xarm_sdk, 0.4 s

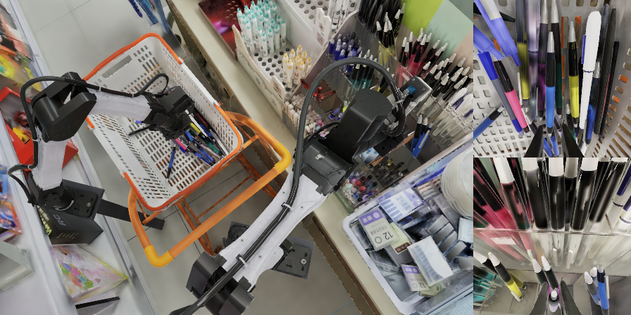R 314 -511 280, 67 -59 -44, -66 -75 0, 10. L 321 68 -120, 16 -4 -99, 75 -64 14, 16. Camera -11 -356 907, 25 20 -95, 25 -96 -14
right.set_servo_cartesian([314.0, -510.6, 280.4, -179.7, -63.6, -41.5])
right.set_gripper_position(95)
left.set_servo_cartesian([321.5, 68.0, -120.2, 171.7, -4.2, 50.3])
left.set_gripper_position(150)

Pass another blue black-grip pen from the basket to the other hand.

right.set_servo_cartesian([314.1, -510.6, 280.6, -179.8, -63.5, -41.3])
right.set_gripper_position(0)
left.set_servo_cartesian([321.9, 66.1, -122.2, 171.7, -3.9, 50.3])
left.set_gripper_position(147)
